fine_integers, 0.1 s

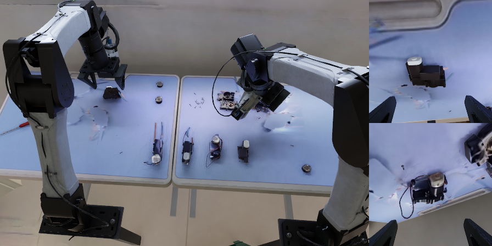R 391 -177 69, 36 -28 -89, 67 74 4, 89. L 398 308 65, -19 -5 -98, -3 -100 6, 91. Camera -79 1 727, 47 7 -88, 8 -100 -4
39125,-17664,6896,9745,25004,-1851,8862,39825,30763,6482,30706,-499,-2988,9102

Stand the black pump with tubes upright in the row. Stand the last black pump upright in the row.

39219,-18194,7000,9267,24746,-2483,8682,40564,31051,6781,31230,-484,-2711,9220
